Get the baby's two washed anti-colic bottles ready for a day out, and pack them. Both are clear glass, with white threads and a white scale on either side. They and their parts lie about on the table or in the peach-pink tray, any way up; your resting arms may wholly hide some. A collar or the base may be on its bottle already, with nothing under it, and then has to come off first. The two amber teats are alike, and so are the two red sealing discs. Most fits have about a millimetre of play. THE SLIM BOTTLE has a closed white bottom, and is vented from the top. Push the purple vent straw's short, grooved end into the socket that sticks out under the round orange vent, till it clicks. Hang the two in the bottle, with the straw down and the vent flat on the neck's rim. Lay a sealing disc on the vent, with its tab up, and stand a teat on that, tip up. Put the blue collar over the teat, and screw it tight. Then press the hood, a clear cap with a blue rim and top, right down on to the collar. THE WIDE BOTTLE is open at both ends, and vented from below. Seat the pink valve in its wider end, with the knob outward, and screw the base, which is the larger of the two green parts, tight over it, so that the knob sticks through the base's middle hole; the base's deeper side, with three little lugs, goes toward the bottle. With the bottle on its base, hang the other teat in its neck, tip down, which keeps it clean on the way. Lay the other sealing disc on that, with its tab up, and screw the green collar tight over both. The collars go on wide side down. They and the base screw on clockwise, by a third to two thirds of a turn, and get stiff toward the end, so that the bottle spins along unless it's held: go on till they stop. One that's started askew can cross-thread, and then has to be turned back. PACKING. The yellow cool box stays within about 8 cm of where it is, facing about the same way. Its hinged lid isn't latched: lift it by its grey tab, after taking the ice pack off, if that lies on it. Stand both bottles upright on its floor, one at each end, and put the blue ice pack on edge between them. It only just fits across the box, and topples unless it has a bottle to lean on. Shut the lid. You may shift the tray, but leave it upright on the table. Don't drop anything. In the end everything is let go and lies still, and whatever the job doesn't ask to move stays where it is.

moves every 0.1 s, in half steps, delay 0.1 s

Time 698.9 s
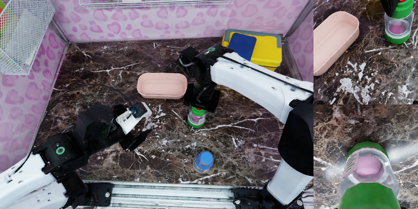C562 R527645322498600497594501465053 L478627307560560552554517418081

R498526502
R500500500500500500490
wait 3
R500502500500500500516
R500500500500500500516
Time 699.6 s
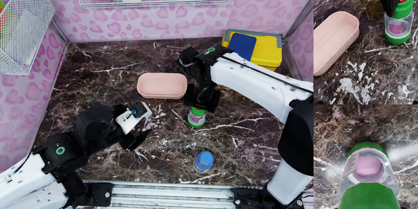C562 R527645322498600497594501465053 L478627307560560552554517418081

R500502500500500500515
hold
hold
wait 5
R502472502500500500526
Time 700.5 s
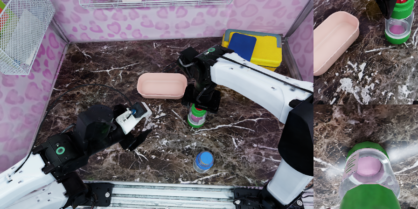C562 R527646322497600497594501465068 L478627307560560552554517418081

R505444507502500500526
R517418521507500497514
R531404533511502496500
R555406547514502490500
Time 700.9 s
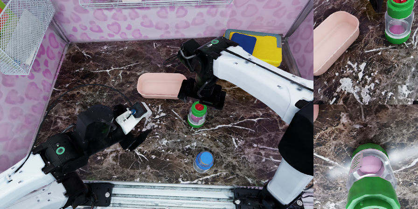C562 R528638326497600501594504465092 L478627307560561552554517418081

R574414558516502486500
R575430561517502484500
R570448556515500484500
R560462552513498484500
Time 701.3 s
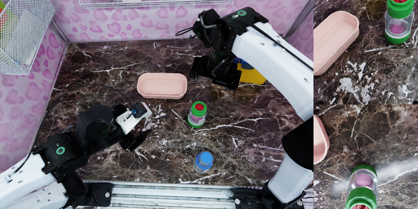C562 R538624337500599514592506462092 L478627307560561552554517418081

R539482537506496487500
R539490545508498487500
R542494553510498487500
R554488567514500488500
